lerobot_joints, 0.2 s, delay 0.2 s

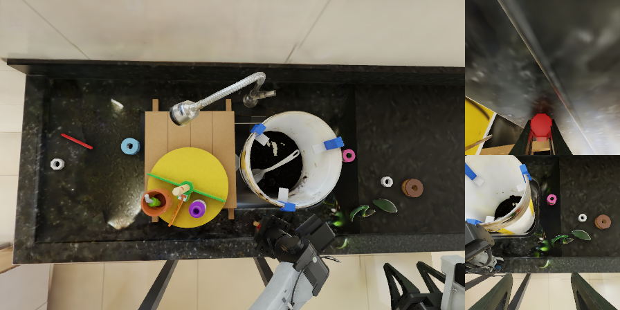R joints -41 73 66 -55 -22 -36, 268 -381 261, 57 0 -82, 0 -100 0, 69. L joints -55 153 127 -71 -13 61, 301 -136 17, 13 23 -97, -89 46 -1, 20. Camera 459 -10 692, 8 -7 -99, -1 -100 6
{"right_j1.pos": -41.3, "right_j2.pos": 72.9, "right_j3.pos": 65.7, "right_j4.pos": -54.9, "right_j5.pos": -22.2, "right_j6.pos": -35.7, "right_grip.pos": 75, "left_j1.pos": -55.3, "left_j2.pos": 152.6, "left_j3.pos": 127.0, "left_j4.pos": -71.2, "left_j5.pos": -13.5, "left_j6.pos": 61.2, "left_grip.pos": 22}

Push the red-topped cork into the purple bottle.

{"right_j1.pos": -41.3, "right_j2.pos": 72.9, "right_j3.pos": 65.7, "right_j4.pos": -54.9, "right_j5.pos": -22.2, "right_j6.pos": -35.7, "right_grip.pos": 74, "left_j1.pos": -54.1, "left_j2.pos": 146.2, "left_j3.pos": 124.7, "left_j4.pos": -71.5, "left_j5.pos": -11.4, "left_j6.pos": 61.1, "left_grip.pos": 0}
